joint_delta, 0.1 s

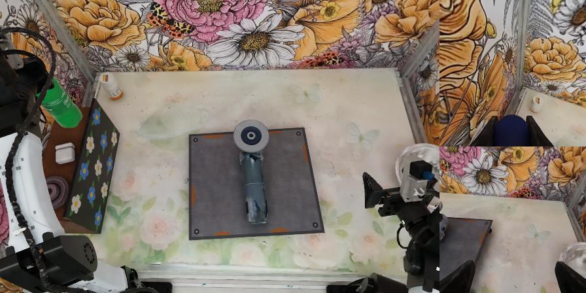R joints -20 33 31 -20 -28 -10, 265 -319 223, 93 15 -34, 16 -99 -1, 93. L joints 23 95 107 -33 -1 1, 461 504 396, 85 38 -37, 40 -92 -2, 31. Camera -2 34 910, 44 5 -89, 2 -100 -5

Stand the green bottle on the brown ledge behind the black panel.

R500500500500500500501 L501492472520502500469
